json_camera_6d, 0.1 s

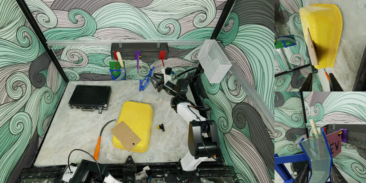R 92 -90 802, -79 -55 28, 60 -58 55, 34. L -42 381 752, -3 -50 87, -8 87 49, 27. Camera 908, 0 -64 -77
{"right": {"position": [0.092, -0.090, 0.802], "rotation": [0.144, -0.602, -0.785, 0.602, -0.576, 0.553], "gripper": 0.034}, "left": {"position": [-0.042, 0.381, 0.752], "rotation": [0.996, 0.056, 0.063, -0.080, 0.867, 0.492], "gripper": 0.027}}

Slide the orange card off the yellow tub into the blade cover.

{"right": {"position": [0.092, -0.090, 0.802], "rotation": [0.143, -0.601, -0.786, 0.602, -0.577, 0.552], "gripper": 0.000}, "left": {"position": [-0.043, 0.368, 0.767], "rotation": [0.999, 0.025, -0.021, -0.008, 0.810, 0.586], "gripper": 0.027}}
